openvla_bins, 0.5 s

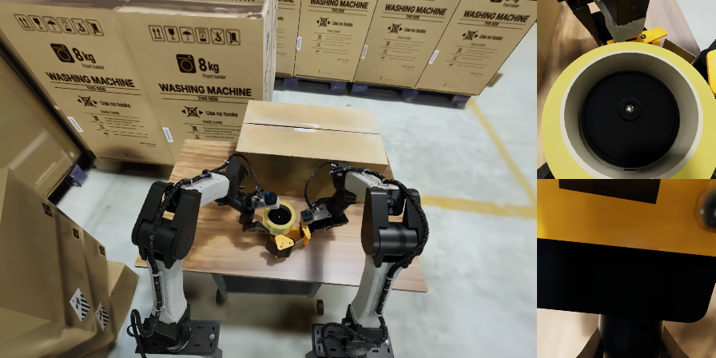R 187 158 869, -27 66 70, -32 -74 59, 36. L 0 130 828, 75 51 43, -17 77 -61, 90. Camera 806, 2 -62 -78

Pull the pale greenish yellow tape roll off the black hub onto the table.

129 128 128 128 128 128 0 129 120 118 126 127 127 143
